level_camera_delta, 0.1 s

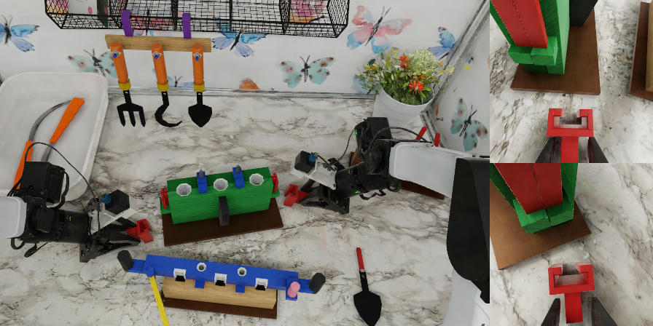R 174 672 417, -63 76 14, 20 -2 98, 30. L -182 676 318, 78 59 20, 25 0 -97, 30. Camera 698, 5 80 60, 100 -6 0

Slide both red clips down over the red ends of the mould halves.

R500500500500500500499 L500500500500500500470
